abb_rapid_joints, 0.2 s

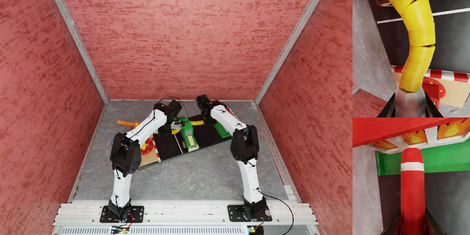R joints 22 132 118 -60 22 96, 500 -167 87, 39 -26 -89, -91 -26 -32, 28. L joints -31 117 108 -72 -19 46, 394 127 133, 29 20 -94, -92 -21 -33, 35. Camera -119 58 886, 63 -1 -78, -1 -100 1
T_ROB_R: MoveAbsJ [22.5,132.4,118.4,-59.9,22.4,96.5], vmax, fine, tool0;
T_ROB_R: g_MoveTo 28.0;
T_ROB_L: MoveAbsJ [-31.0,117.2,107.7,-71.6,-18.8,45.7], vmax, fine, tool0;
T_ROB_L: g_MoveTo 35.0;

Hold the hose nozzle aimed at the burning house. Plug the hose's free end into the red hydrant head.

T_ROB_R: MoveAbsJ [22.8,132.9,118.8,-59.8,22.5,96.8], vmax, fine, tool0;
T_ROB_R: g_MoveTo 0.0;
T_ROB_L: MoveAbsJ [-31.1,117.3,107.7,-71.7,-18.8,45.7], vmax, fine, tool0;
T_ROB_L: g_MoveTo 0.0;
